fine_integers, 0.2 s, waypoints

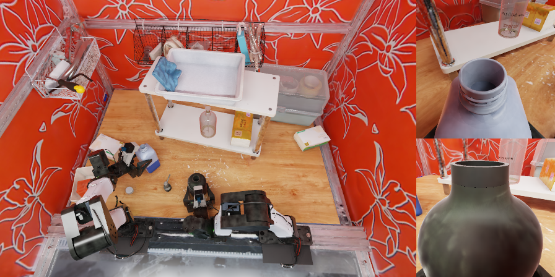R 158 40 50, 98 18 -7, 18 -98 1, 75. L 266 272 103, 71 -62 -34, -66 -75 0, 64. Camera -173 -21 932, 55 3 -84, 5 -100 0
15844,3988,4965,-22076,-2066,-20598,7505,26638,27198,10285,21345,-7991,15014,6418

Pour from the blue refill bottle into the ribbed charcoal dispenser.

15836,3939,4979,-22061,-1975,-20610,3353,26558,27034,10425,21245,-7913,14937,2397
